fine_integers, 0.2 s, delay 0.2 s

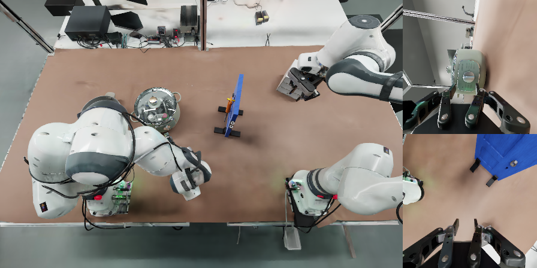R 383 -418 281, 0 0 -100, 86 51 0, 40. L 247 211 91, 90 41 -10, -5 -14 -99, 54. Camera -51 22 935, 35 1 -94, 0 -100 -1
38271,-41801,28067,-15537,-27267,32,4021,24659,21141,9074,-15304,8737,-9287,5354

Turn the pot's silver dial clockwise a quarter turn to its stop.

38266,-41801,28060,-15535,-27249,17,4035,25064,20206,8795,-15046,9110,-9526,5400
